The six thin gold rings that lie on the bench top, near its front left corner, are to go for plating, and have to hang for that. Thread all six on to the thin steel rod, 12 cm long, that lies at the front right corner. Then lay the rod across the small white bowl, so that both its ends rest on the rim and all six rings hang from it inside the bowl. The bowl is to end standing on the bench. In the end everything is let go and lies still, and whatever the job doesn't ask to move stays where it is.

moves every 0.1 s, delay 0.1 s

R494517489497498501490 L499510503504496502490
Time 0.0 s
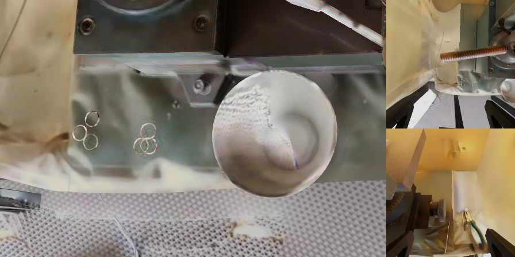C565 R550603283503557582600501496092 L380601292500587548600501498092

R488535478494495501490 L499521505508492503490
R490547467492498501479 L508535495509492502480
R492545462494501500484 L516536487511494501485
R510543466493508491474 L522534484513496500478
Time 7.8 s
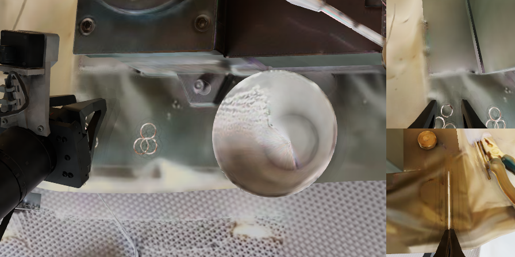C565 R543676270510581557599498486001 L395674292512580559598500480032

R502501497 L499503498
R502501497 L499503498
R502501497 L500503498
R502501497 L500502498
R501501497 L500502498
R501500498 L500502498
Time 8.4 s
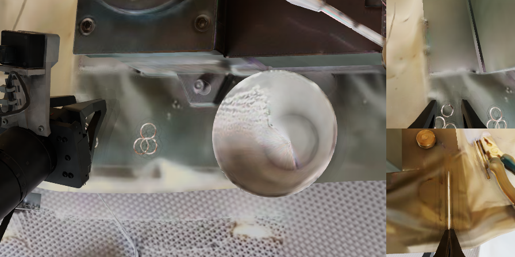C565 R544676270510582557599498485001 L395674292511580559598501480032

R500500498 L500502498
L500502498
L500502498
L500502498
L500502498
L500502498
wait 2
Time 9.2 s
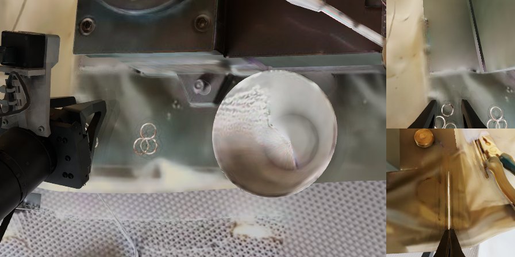C565 R544676270511582556599497485001 L395674292511580559598501481032

R499501499
R498502499
R498502499
R498502499
R495506498498500502499
R492510497497499504499
R492513496496499505499
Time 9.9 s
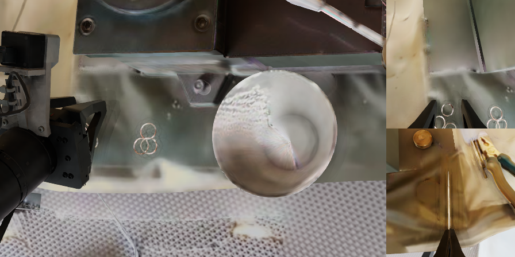C565 R544676270512582556599497484001 L395674292511580559598501481032

R491515495496499505499
R490516495495499506514
R490516495496498506511
R491514495496499505508
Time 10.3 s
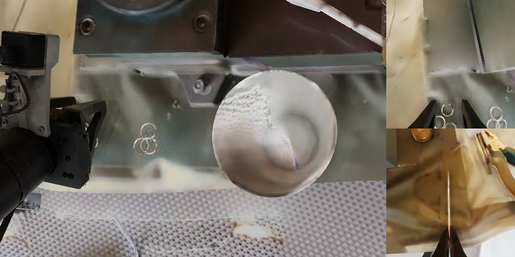C565 R543678269509583554599499484008 L395674292511580559598501481032

R492511496497499504500
R493507498498498503488
R493507498498498503488
R493507498498498503500
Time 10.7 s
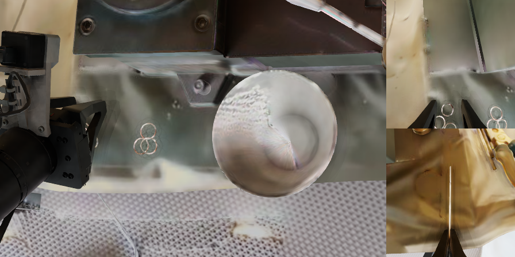C565 R543679269508584553599501484002 L395674292511580559598501481032

R493507498498498503500
R493507498498498503500
R493507498498498503500
R497500500500499500498
R501492502503499497498
R503487503504499495499
R505482505505499493499
R502486504504499495499
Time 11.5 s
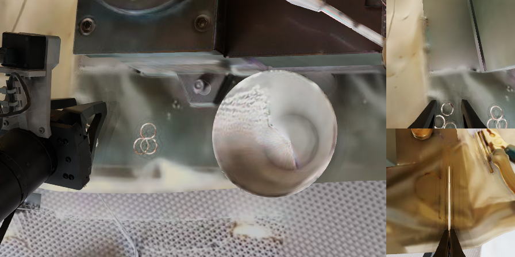C565 R544677269510583555599499484002 L395674291511580559598501481032

R500493502502499497499
R498497500
R498498500
R498498500
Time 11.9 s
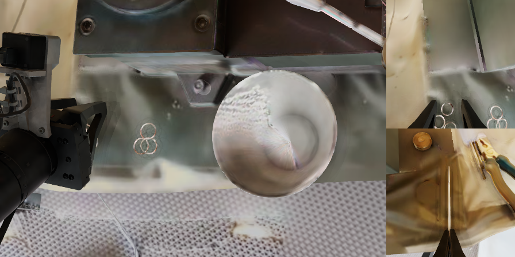C565 R544675270512581557599496484002 L395674291511580558598501481032

R498498500
R498498500
R498498500
R498499500
R498500499
R498502499
R498502499
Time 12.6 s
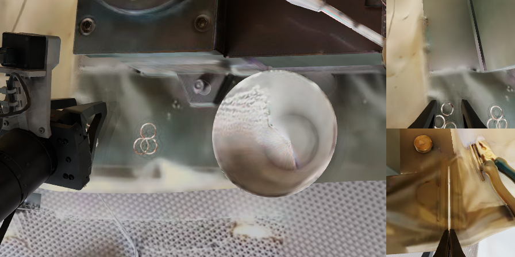C565 R545674270513581558599496484002 L395674291511580558598501481032

R498502499
R482487493499499506499
R465471488499498512499
R468454479497496501499
R478446473495495491499
R482445465491493484499
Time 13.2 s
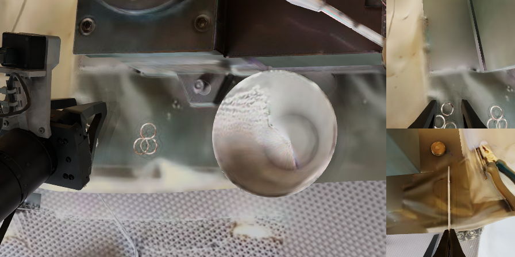C565 R539664267513580559599494486002 L395674291511580558598501481032

R483449458487491481499
R478452454484489481499
R474454452483487481499
R467456454485486483499
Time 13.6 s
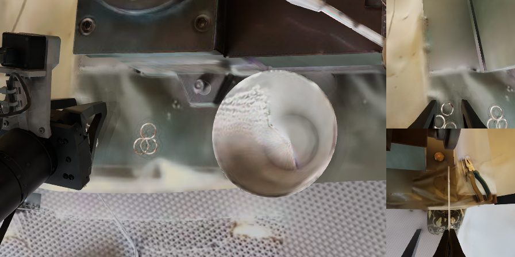C565 R534644257528577557595470493002 L395674291511580558598501481032

R461458457487485485499
R453462469494483492499
R449464478500482499499
R448473490504479507499
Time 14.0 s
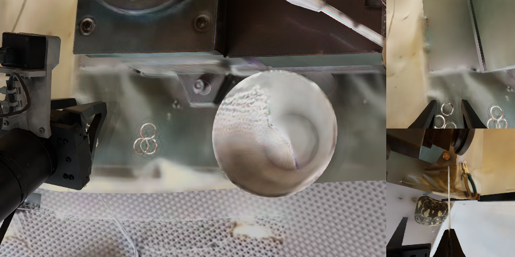C565 R522628247531575558589455511002 L395674291511580558598501481032

R447479498507476513499
R438485513511471521499
R431485524514467527499
R430489525513468529499
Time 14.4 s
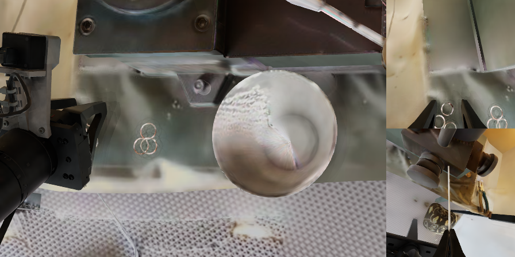C565 R506623246505574567587463534002 L395674291511580558598501481032

R434493523510472529499
R443495524508482528499
R451492529508490527499
R444496530509486526499
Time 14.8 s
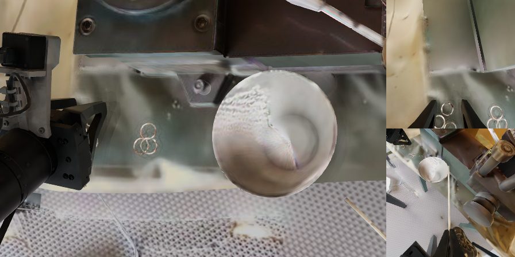C565 R484627249460568561574484566002 L395674291511580558598501481032

R438498529509483525499
R440499530510486524499
R442497532511487523499
R447494533512490522499
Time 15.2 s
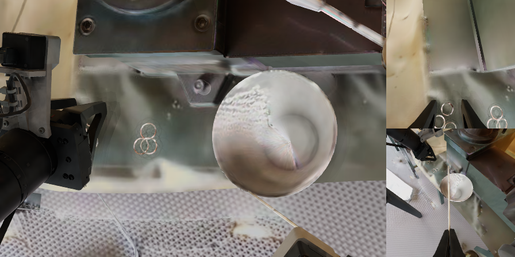C565 R468635253439560552562496578002 L395674291511580558598501481032

R450491532513492521499
R454486529514493520499
R457484526515494520499
R464482525516496520499
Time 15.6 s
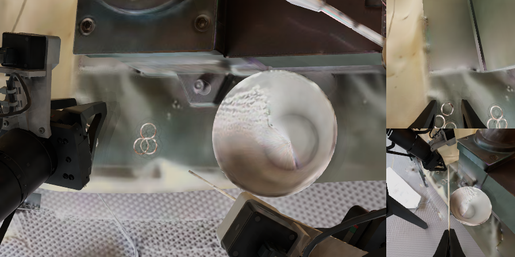C565 R455642259428551547555502583002 L395674291511580558598501481032

R468482523516497520499
R474480523517500519499
R477478522518501519499
R485490517514503513499
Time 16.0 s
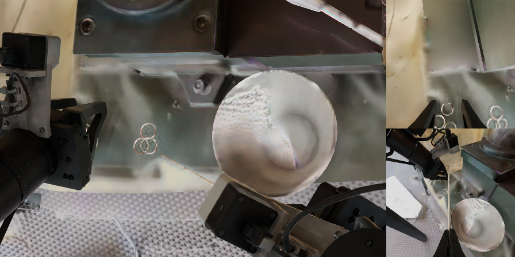C565 R448648264422541547553503585002 L395674291511580558598501481032

R492503514509505508499
R494497512507504506499
R494485512508502506499
R493476512509501507499
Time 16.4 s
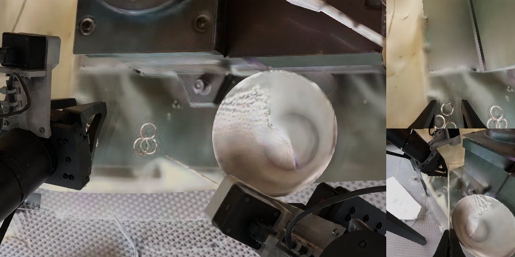C565 R446655265422540548554503584002 L395674291511580558598501481032

R494478510508501506499
R495481509507501505499
R496482509506501504499
R496483509506501504499
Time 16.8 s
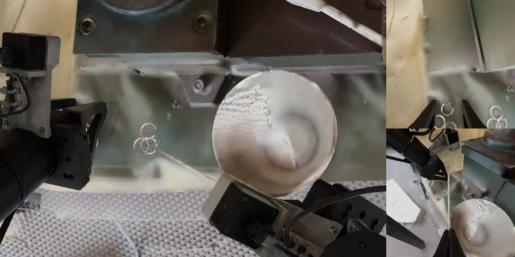C565 R445653265421538549554502584002 L395674291511580558598501481032

R496483509506501504499
R496483509506501504499
R496483509506501504499
R496483509506502504499
R496484508506501504499
R496486507505501504499
R496488506504501503499
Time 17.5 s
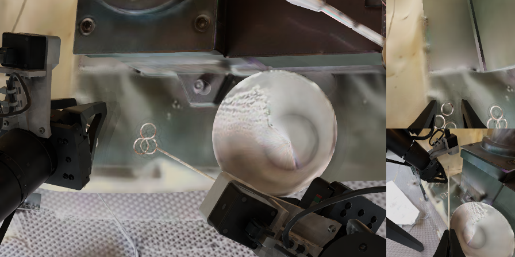C565 R445652266421535550554501584002 L395674291511580558598501481032

R497489505503501502499
R497490505503501502499
R497490505503500502499
R497490504503500502499
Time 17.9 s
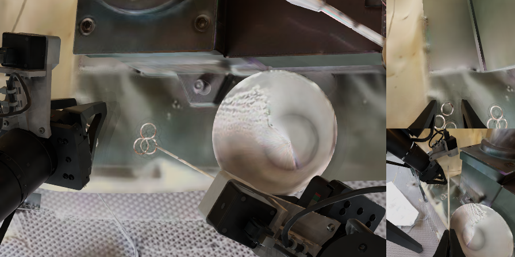C565 R445652266421535551554500584002 L395674291511580558598501481032

R497490504503500502499
R497490504503501502499
R497490504503500502499
R497490504503500502499
R497490504503500502499
R497490505503500502499
R497490505503501502499
R497490505503501502499 L496502499499499500500
R497490504503500502499 L492505499498497500500
R497490504503500502499 L493508497497497500500
R497490504503500502499 L495510496496498500500
R497490504503500502499 L498509496496499500500
R497490504503500502499 L498508497496499500500
